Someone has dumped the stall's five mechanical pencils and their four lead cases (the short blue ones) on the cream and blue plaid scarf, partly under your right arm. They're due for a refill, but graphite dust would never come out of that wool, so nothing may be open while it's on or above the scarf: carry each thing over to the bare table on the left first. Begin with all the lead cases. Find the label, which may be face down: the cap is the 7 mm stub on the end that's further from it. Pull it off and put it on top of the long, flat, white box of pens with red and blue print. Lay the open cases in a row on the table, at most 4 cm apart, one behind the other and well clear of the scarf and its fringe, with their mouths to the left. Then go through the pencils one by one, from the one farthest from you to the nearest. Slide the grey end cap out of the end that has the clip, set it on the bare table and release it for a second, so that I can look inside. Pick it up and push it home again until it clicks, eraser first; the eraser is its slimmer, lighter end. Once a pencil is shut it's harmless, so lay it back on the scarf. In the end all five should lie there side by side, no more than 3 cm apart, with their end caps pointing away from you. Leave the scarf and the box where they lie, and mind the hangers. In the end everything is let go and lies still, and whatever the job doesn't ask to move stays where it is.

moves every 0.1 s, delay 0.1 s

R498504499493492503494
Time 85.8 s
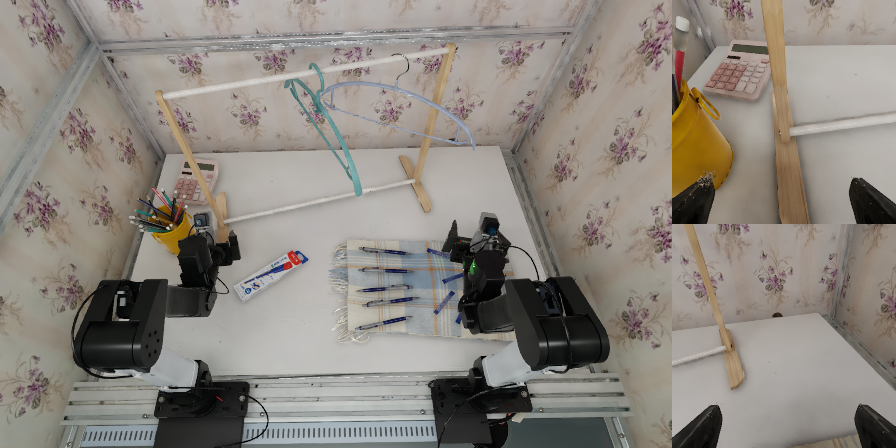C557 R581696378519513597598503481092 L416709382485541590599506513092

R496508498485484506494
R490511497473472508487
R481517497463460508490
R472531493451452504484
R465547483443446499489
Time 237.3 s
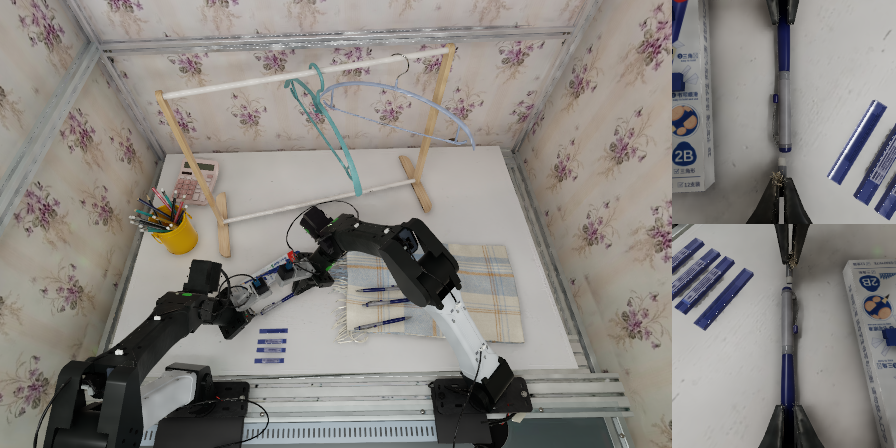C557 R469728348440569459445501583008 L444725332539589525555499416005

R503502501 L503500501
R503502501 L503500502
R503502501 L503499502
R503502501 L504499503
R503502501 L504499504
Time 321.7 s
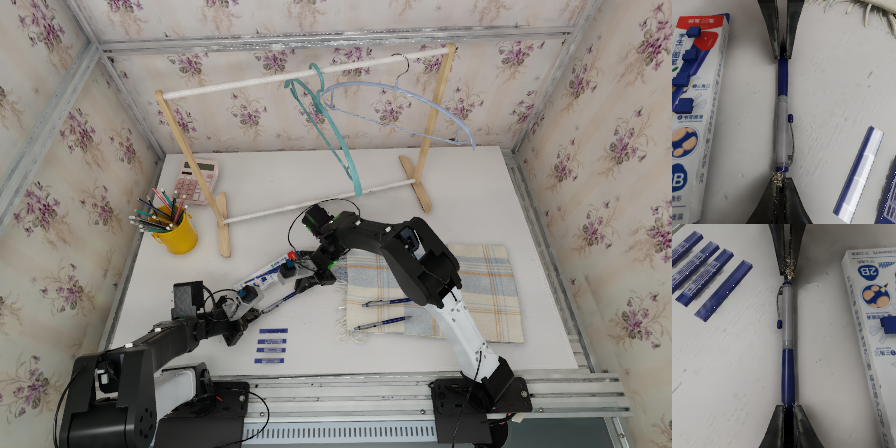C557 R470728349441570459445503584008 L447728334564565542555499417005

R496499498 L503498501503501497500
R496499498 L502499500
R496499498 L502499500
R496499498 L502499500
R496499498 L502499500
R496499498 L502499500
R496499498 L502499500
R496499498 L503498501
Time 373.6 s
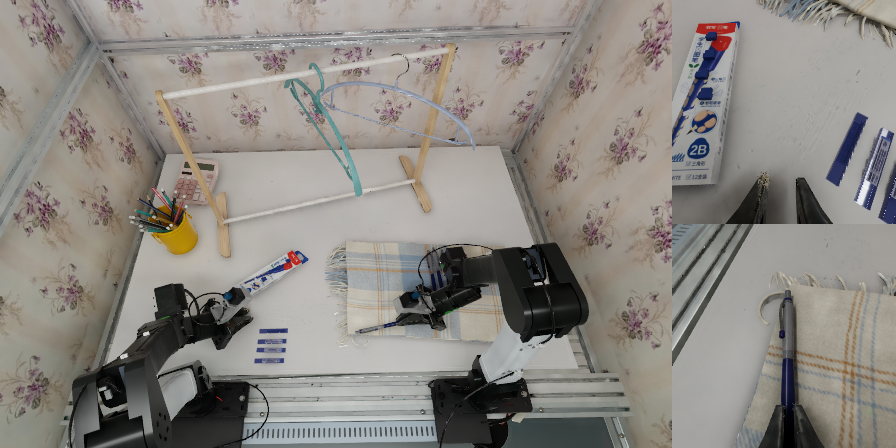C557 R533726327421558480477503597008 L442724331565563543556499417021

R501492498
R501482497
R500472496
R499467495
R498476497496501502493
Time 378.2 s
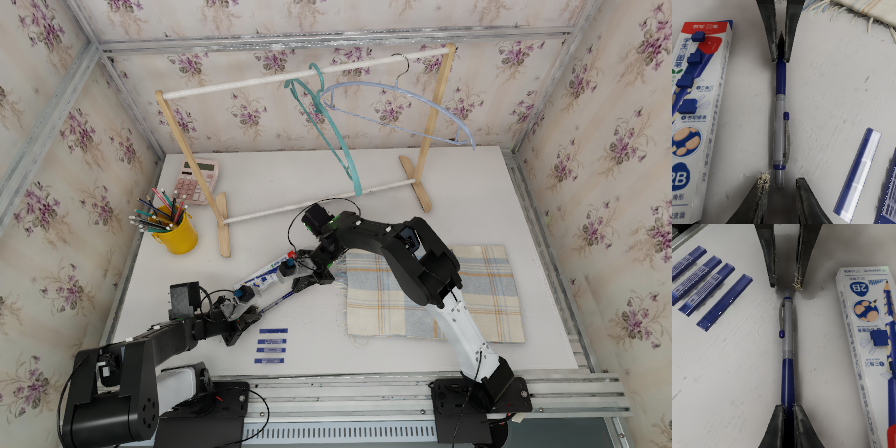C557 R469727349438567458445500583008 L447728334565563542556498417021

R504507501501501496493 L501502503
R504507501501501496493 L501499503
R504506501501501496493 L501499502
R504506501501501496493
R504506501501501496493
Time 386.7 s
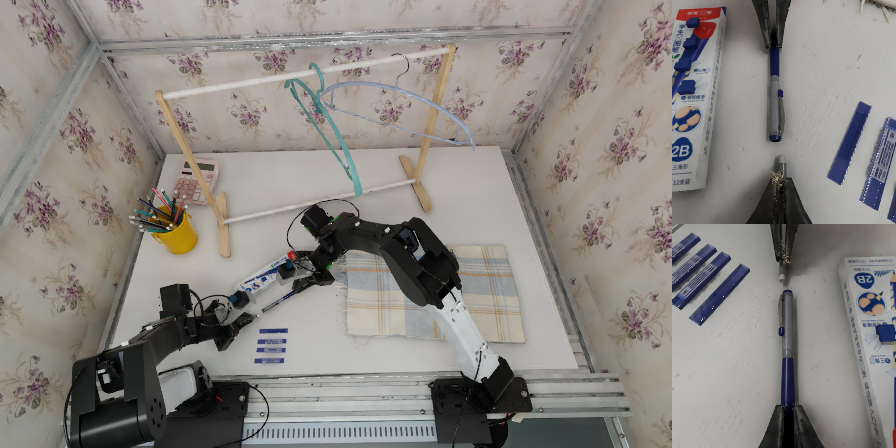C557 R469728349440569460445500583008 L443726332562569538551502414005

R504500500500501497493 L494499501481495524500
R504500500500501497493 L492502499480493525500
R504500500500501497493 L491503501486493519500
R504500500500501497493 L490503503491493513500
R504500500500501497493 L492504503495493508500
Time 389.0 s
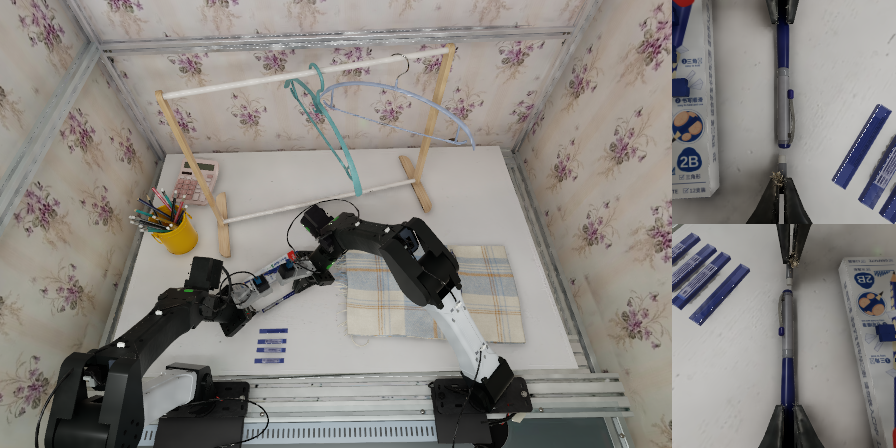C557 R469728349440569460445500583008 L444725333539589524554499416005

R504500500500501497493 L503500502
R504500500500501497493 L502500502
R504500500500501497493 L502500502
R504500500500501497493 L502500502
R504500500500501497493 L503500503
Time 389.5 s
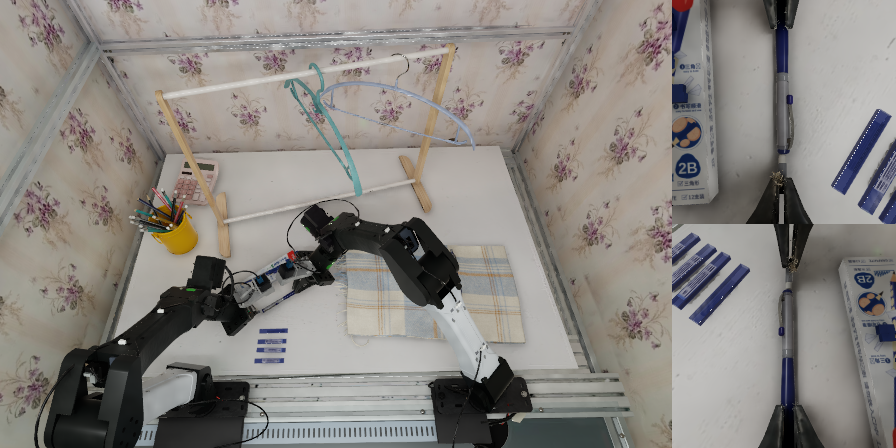C557 R469728349440569460445500583008 L445726334538589524554499416005

R504500500500501497493 L503499503
R504500500500501497493 L503498503
R504500500500501497493 L502498503
R504500500500501497493 L501498503
R504500500500501497493 L501498503
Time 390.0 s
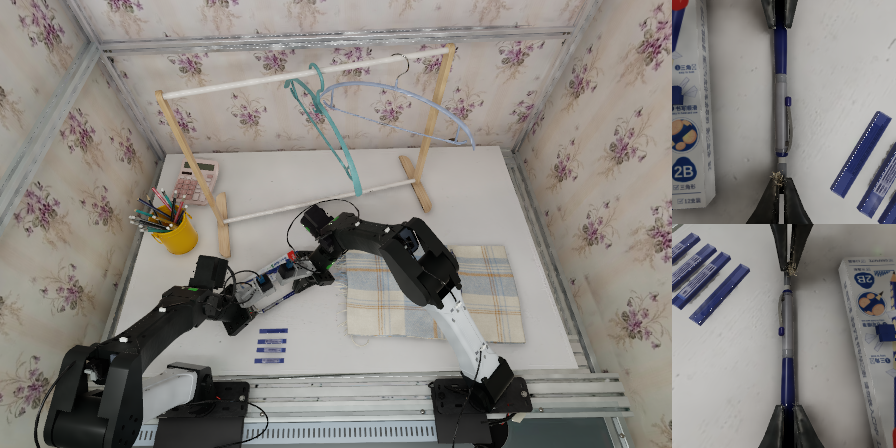C557 R469728349440569460445500583008 L445726334538590523555499416005

R504500500500501497493 L501498503
R504500500500501497493 L501498503
R504500500500501497493 L501498503
R504500500500501497493 L501498503
R504500500500501497493 L501498503
R504500500500501497493 L501498503
R504500500500501497493 L502498502
R504500500500501497493 L502498502
R504500500500501497493 L501498502
R504500500500501497493 L501498502
R504500500500501497493 L501498502
R504500500500501497493 L502498502
R504500500500501497493 L501498502
R504500500500501497493 L501498502
R504500500500501497493 L501498502
R504500500500501497493 L501498502
R504500500500501497493 L501499502
R504500500500501497493 L501499502
R504500500500501497493 L501499502
R504500500500501497493 L501499501
R504500500500501497493 L501502499502500497500
R504500500500501497493 L501506497503500494500
R504500500500501497493 L501509495504500492500
R504500500500500497493 L501511493505501492500
R504500500500500497493 L501510492503502495500
R504500500 L500510491503502495500
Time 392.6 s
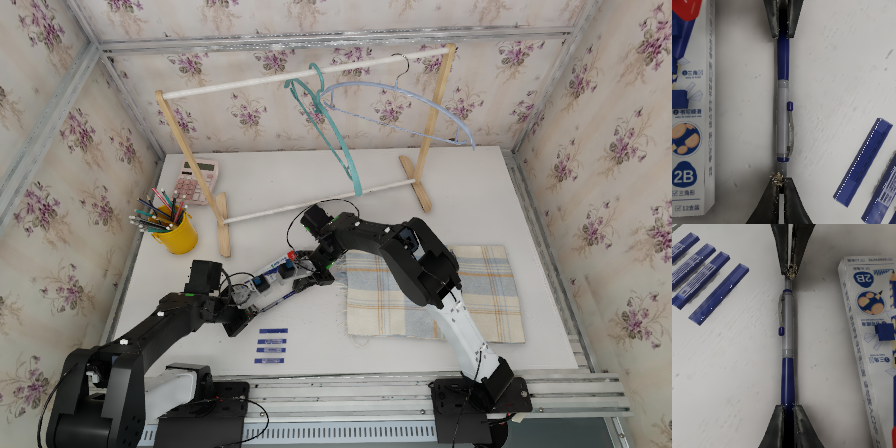C557 R469728349440570461445500584008 L446727335545584529555499417005

R503500499 L500510490502501494500
R503501498 L500510490503501492500
R503500498 L500510489503501493500
R503500498 L501509490502502494500
R503500498 L501508491501502496500
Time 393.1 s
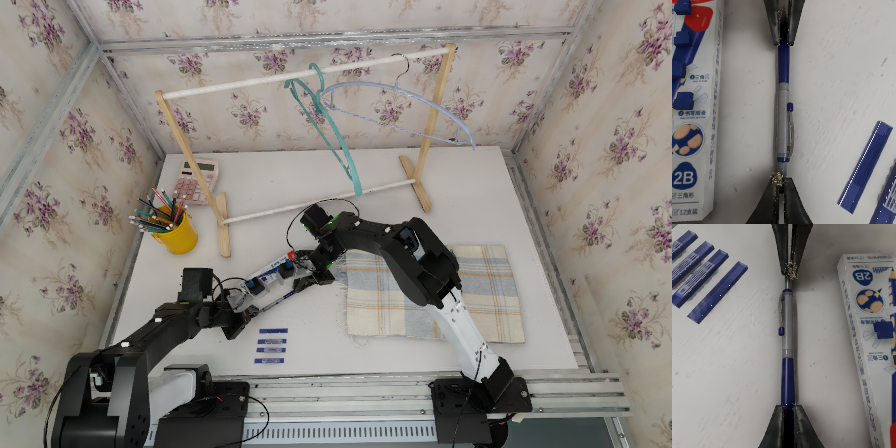C557 R469728350440570461445500584008 L446727335553578534555499417005

R503500498 L502507493501502497500
R503500498 L502507494501501497500
R503500498 L502506496501501497500
R503500498 L503505497501501497500
R503501497 L503505496501501497500
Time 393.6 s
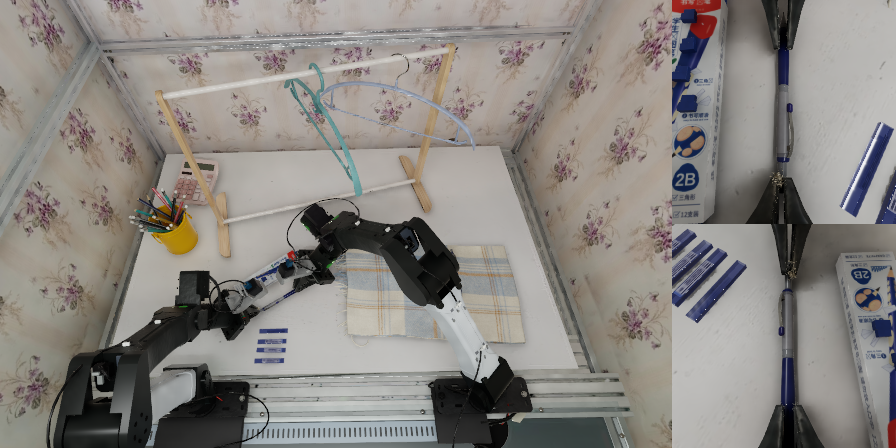C557 R469728350440570461446500584008 L446727335555575536555499416005

R502500496 L502505495
R502500495 L502505494
R502500495 L502505494
R502500495 L502505494
R502500495 L502505494
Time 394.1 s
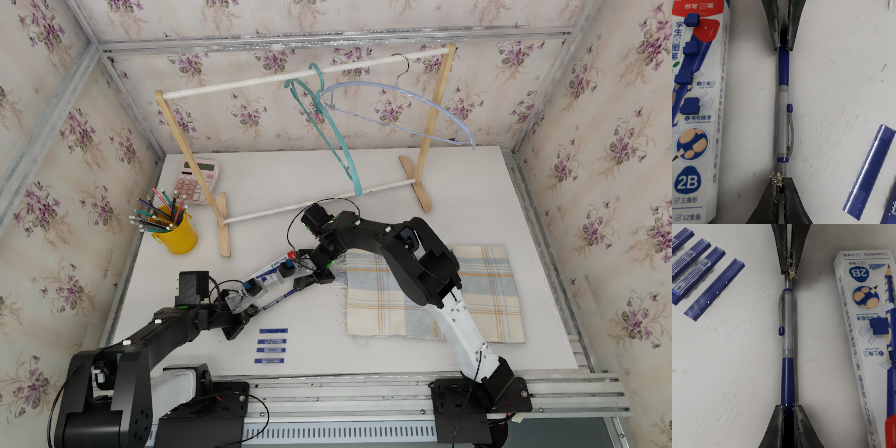C557 R469728350440570462446500584008 L446727336556574537555500417005

R502500495 L502505494
R502500495 L502504494
R502500495 L502504494
R502500495 L502504494
R502500495 L501504494
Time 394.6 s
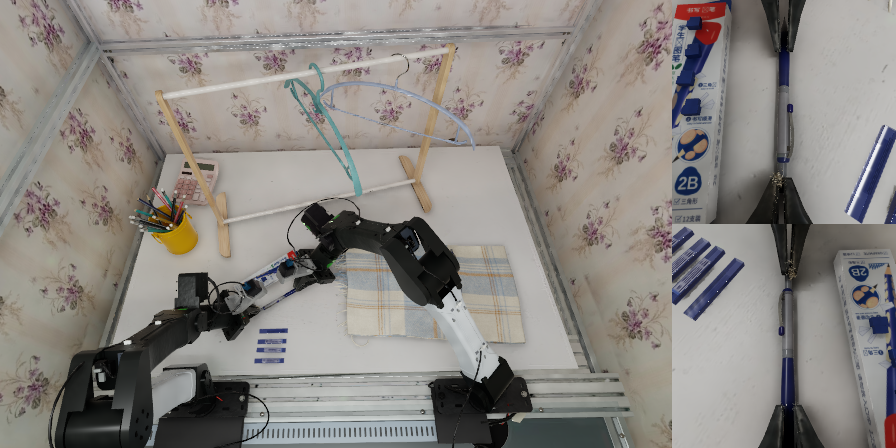C557 R470728350440571462446500584008 L446727336557573538555501416005

R501500495 L500504494
R502500495 L499503493496500502500
R502500495 L499503492495500504500
R502500495 L498503491494500506500
R501500495 L497503491492499507500
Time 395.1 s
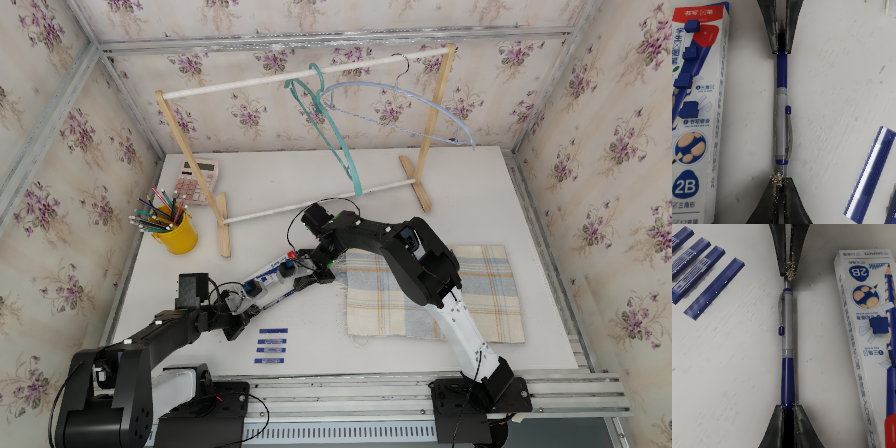C557 R470728350440571462445499584008 L447727336557573538554502416005

R501500495 L496503491492499506500
R501501495 L496503492492498504500
R501500495 L497504492494498502500
R501500495 L498504493495498500500
R501500495 L498504493496498499500
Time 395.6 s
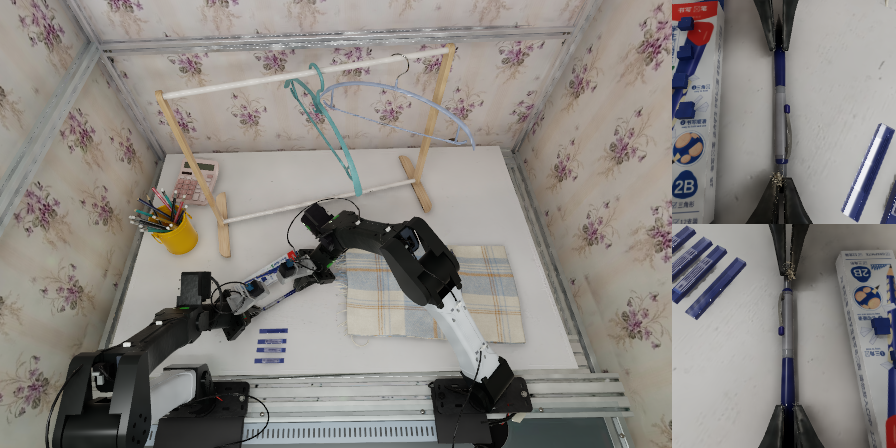C557 R470728350441571462445499584008 L447727335555575537553502415005

R501500496 L499504494497498498500
R501500496 L500505493498499496500
R501500496 L501505494499499495500
R501500496 L501505494499499496500
R501500496 L501505494
R501500496 L500504494
R501500496 L500504494497500499500
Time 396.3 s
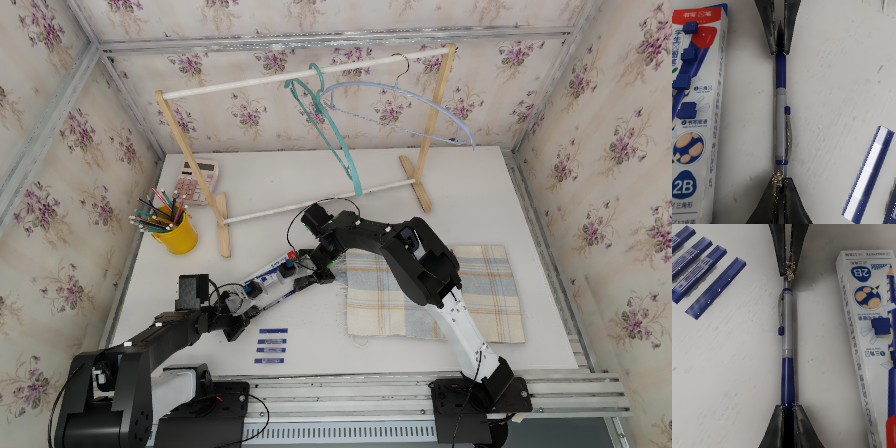C557 R470728350441571462445499584008 L447727335557572539554502416005

R501500495 L500504494497500499500
R501500495 L500504494497500499500
R501500496 L500504494
R501500496 L500504494
R501500495 L500504494
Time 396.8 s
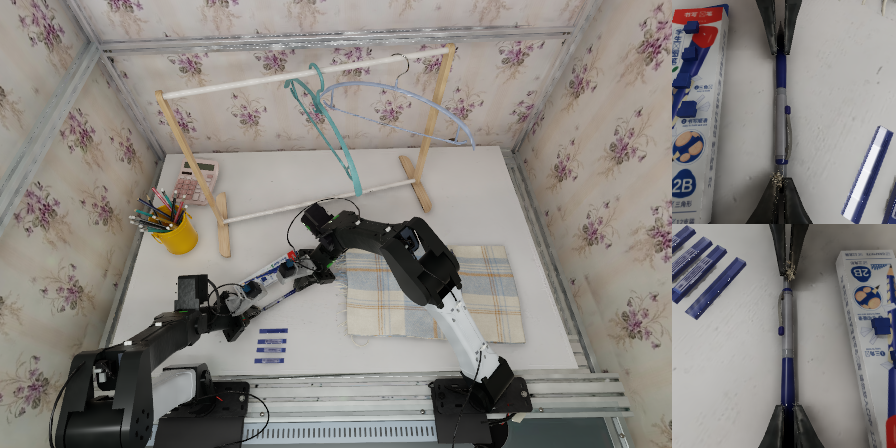C557 R470728350441571462445499584008 L447727335558572539554501416005

R501500496 L500504494497500500500
R501500496 L500504495497500500500
R501500496 L500503495
R501500496 L500503496
R501500496 L500503496
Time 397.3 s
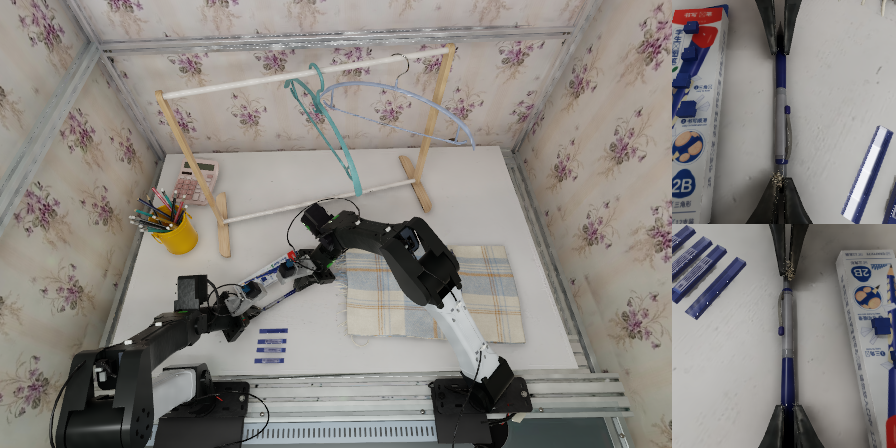C557 R470728350441571462445499583008 L447728335559571538554501416005

R501500496 L500503496
R501500496 L499503497
R501500496 L499503497
R501500495 L499503497
R501500495 L500503497
R501500496 L499502497
R501500496 L499502497
R501500495 L499502496497500503500
R501500496 L498502495495500505500
R501500496 L498501495494500507500
R501500496 L497501494493499509500
R501500496 L497501495494499507500
R501500497 L497502495495498505500
R501500497 L498502496497498501500
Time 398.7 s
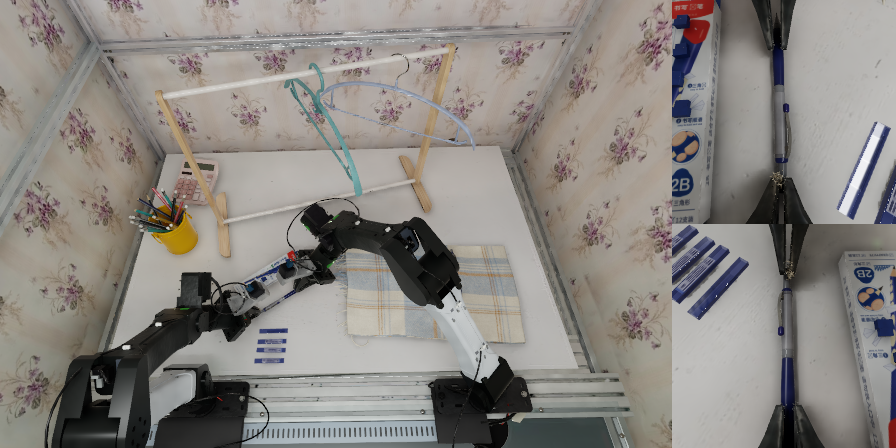C557 R470728350441571461444499583008 L447727334555576536553501415005

R501500497 L498503497498498500500
R501500497 L499503497499498498500
R501500497 L500503498500499497500
R501500497 L501503498501499496500
R501500497 L501503499501499496500
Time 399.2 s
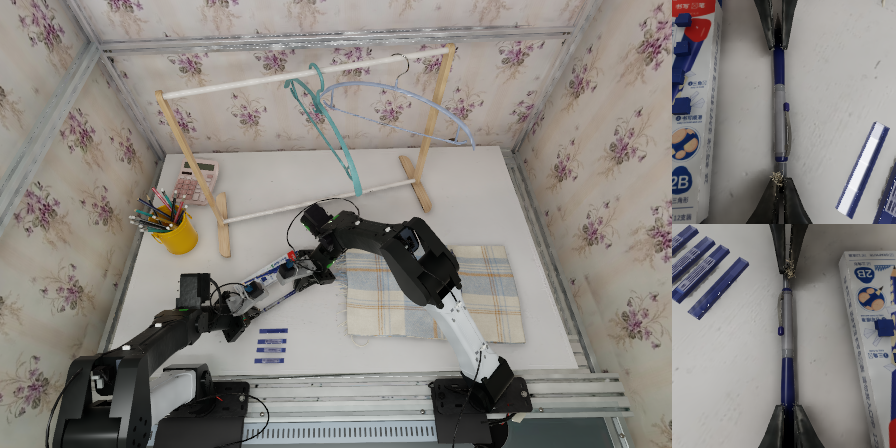C557 R470728350441571461444499583008 L447727334556574537554500416005

R501500497 L501502499501500497500
R501500497 L501502500
R501500497
R501500497
R501500497
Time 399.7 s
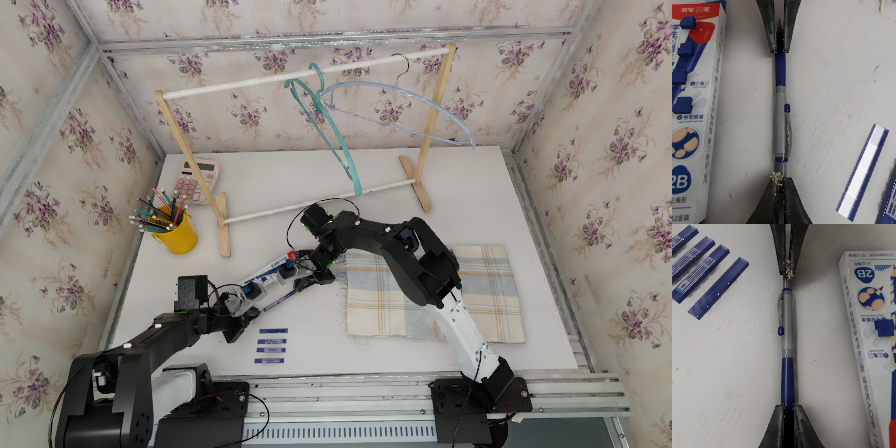C557 R470728350441571461444499583008 L447728334558572538555500416005

R501500497
R501500497
R501500497
R501500497 L499500498
R501500497 L498499497
R501500497 L497499496
R501500497 L497498495
R501500497 L496497494498500503500
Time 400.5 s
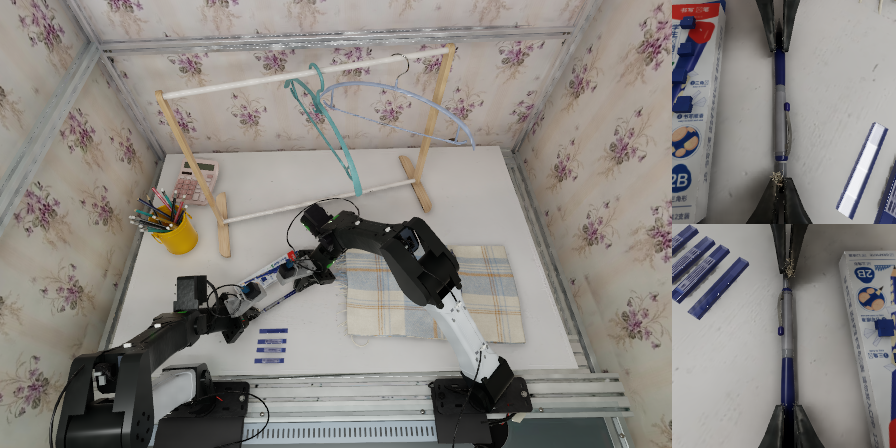C557 R470728350441571461444499583008 L446728334558572538555500416005

R501500497 L494497494497501506500
R501500498 L493496495496501508500
R501500497 L489494503498500511500
R501500497 L489494508499500513500
R501500498 L489493511500499514500
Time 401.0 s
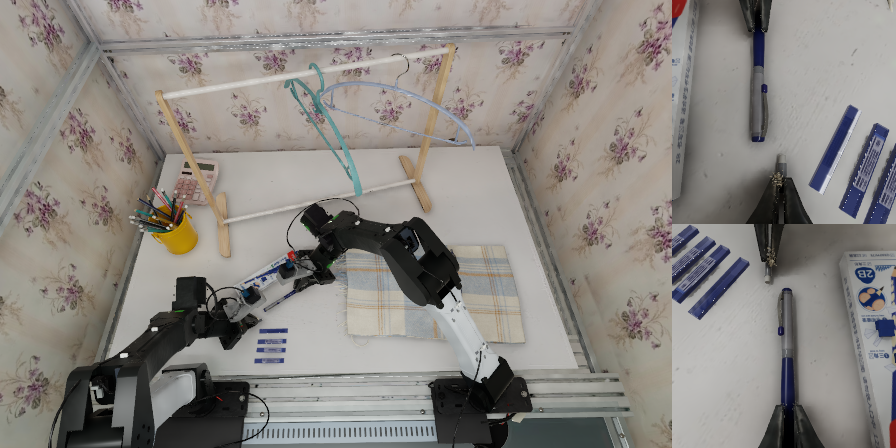C557 R470728350441571461444499583008 L446728328556578529553493416005

R501500497 L489493514500499515500
R501500497 L488493515500497515500
R501500497 L488492516500497515500
R501500498 L488492517500496515500
R501500498 L489493518502496512500
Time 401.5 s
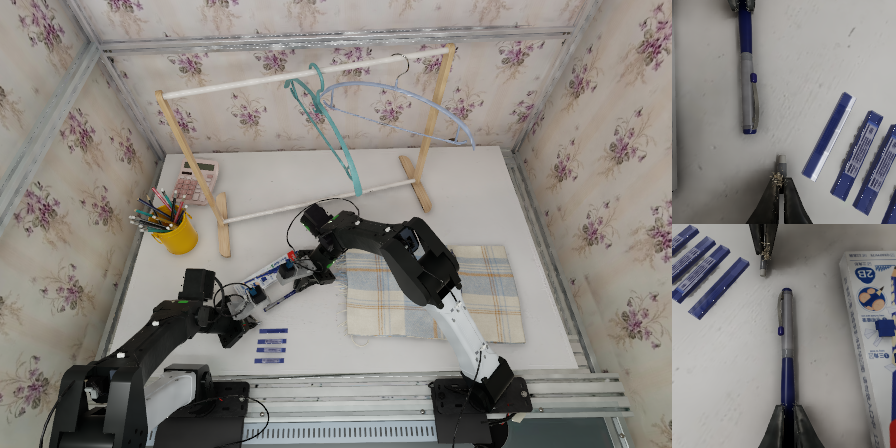C557 R470728350441571461444499583008 L445727327547586520551493414005

R501500497 L490493519504495509500
R501500497 L491494519506495506500
R501500498 L491494520507496506500
R501500497 L493494521507496505500
R501500498 L495494522507496505500
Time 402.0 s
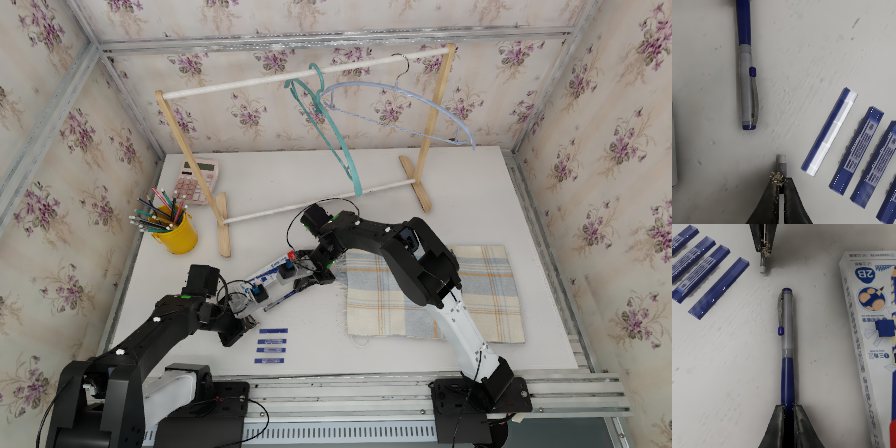C557 R470728350441571461444499583008 L445727327544588518552492415005

R501500497 L497494522507497505500
R501500497 L498494522508497504500
R501500497 L499494522508497504500
R501500498 L499494521507497503500
R501500498 L499494521507498503500
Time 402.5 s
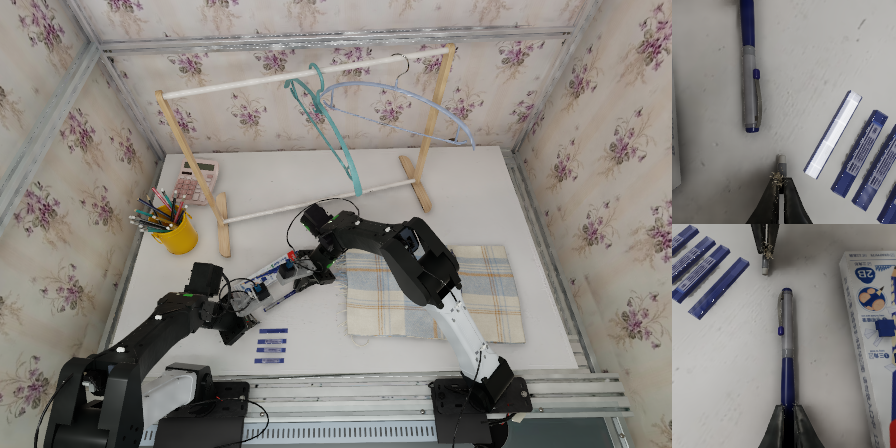C557 R470728350441571461444499583008 L445727328542589518553492415005

R501500497 L498495520507498503500
R501500497 L497495519508498503500
R501500498 L497495519508498502500
R501500497 L497495519508498502500
R501500497 L497495519508498502500
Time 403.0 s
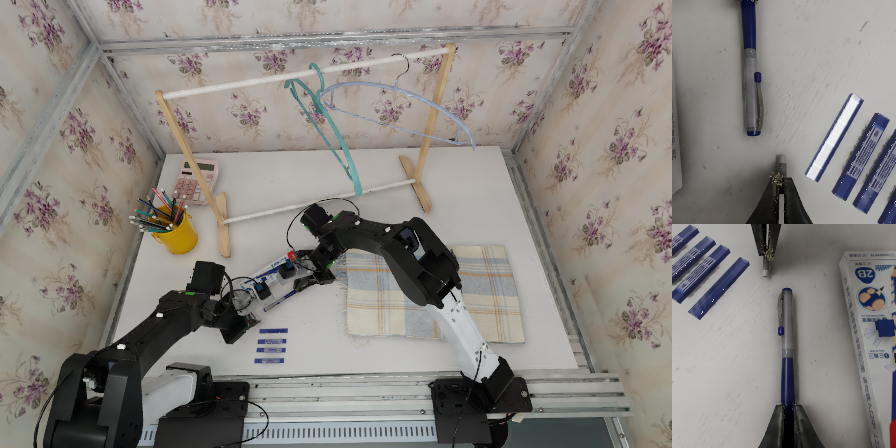C557 R470728350441571461444499583008 L445727328541589518553493415005

R501500497 L497495517508498502500
R501500498 L498495516507498502500
R501500498 L498495515507498502500
R501500498 L498495515506498501500
R501500497 L499495513506499501500
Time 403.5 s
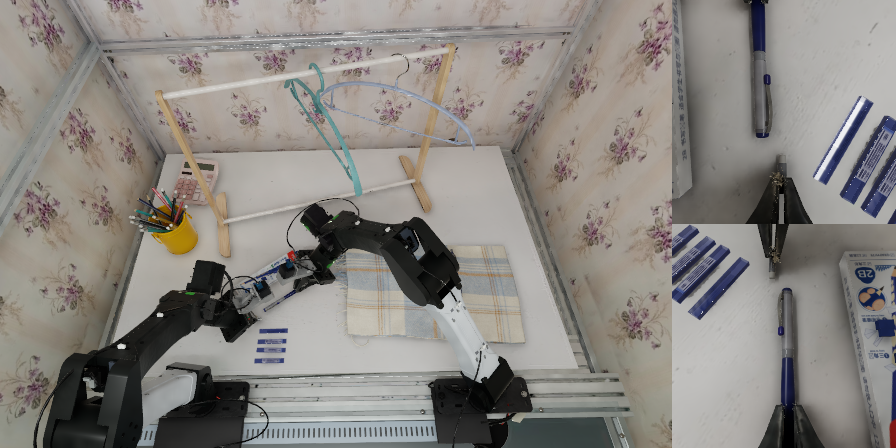C557 R470728350441571461444499583008 L445727330539590521554496416005

R501500497 L500495510504499500500
R501500498 L502495507503500499500
R501500498 L502495505
R501500498 L503495504
R501500498 L503496503
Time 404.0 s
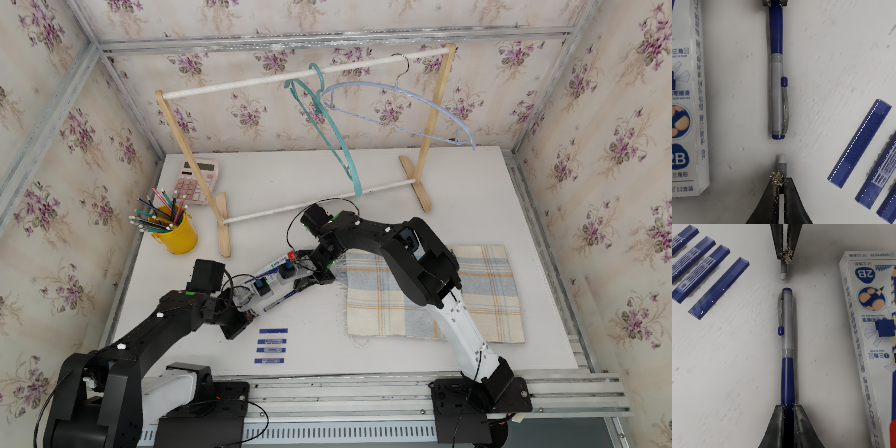C557 R470728350441571461444499583008 L444726332537590524555499416005

R501500498 L503496502
R501500498 L503497501
R501500497 L503498500
R501500497 L502499499
R501500497 L502499499
